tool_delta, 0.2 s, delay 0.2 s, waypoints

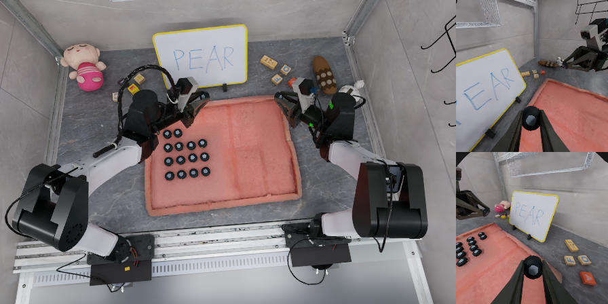R 160 667 386, -74 19 65, 66 2 75, 28. L -74 647 375, 76 24 60, 61 5 -79, 27. Camera 827, 0 95 30, 100 0 0

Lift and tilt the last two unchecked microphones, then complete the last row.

R500500500500500500490 L390503475474429512489
